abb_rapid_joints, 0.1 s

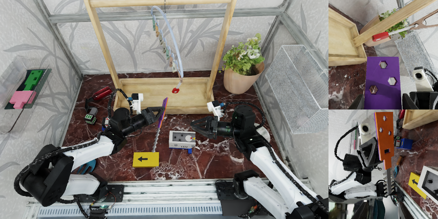R joints 14 48 28 -3 -60 59, 202 -106 234, 25 95 -19, 15 -23 -96, 35. L joints -33 75 29 40 22 -58, 293 32 216, 55 -83 -10, -36 -35 87, 44. Camera -145 2 867, 56 1 -83, -2 -100 -3
T_ROB_R: MoveAbsJ [14.1,47.7,28.3,-2.6,-59.8,59.4], vmax, fine, tool0;
T_ROB_R: g_MoveTo 35.5;
T_ROB_L: MoveAbsJ [-33.1,75.0,29.2,40.0,22.3,-58.4], vmax, fine, tool0;
T_ROB_L: g_MoveTo 44.3;

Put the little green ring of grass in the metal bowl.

T_ROB_R: MoveAbsJ [18.2,51.7,23.6,24.3,-58.7,73.6], vmax, fine, tool0;
T_ROB_R: g_MoveTo 35.6;
T_ROB_L: MoveAbsJ [-42.2,71.9,27.3,50.3,-0.2,-67.6], vmax, fine, tool0;
T_ROB_L: g_MoveTo 0.0;
